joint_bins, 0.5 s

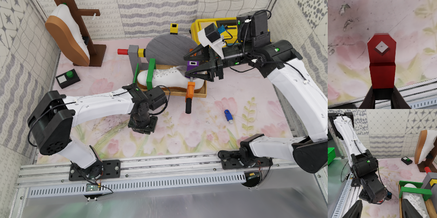R joints 22 66 76 -46 -62 -32, 196 -68 378, 3 96 -26, 100 -4 -1, 58. L joints -57 88 56 -59 2 -40, 127 93 66, -6 -3 -100, -30 -95 5, 22. Camera -192 26 833, 48 -2 -88, -7 -100 -2

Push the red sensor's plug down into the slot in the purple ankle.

128 128 128 128 128 128 163 127 73 113 146 132 161 0
